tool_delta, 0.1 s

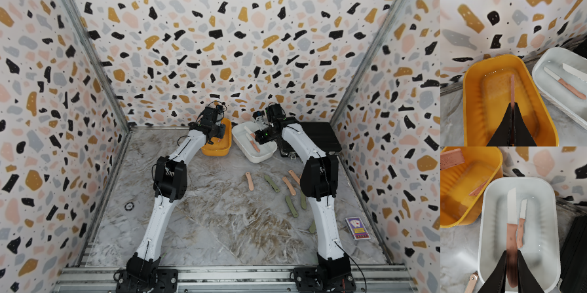R 194 761 701, -29 84 46, 87 4 49, 16. L 1 754 760, 28 64 71, 94 -3 -35, 4. Camera 871, 1 76 65, 100 -1 0

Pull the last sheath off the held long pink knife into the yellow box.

R513504503495506499484 L501493505505501501496
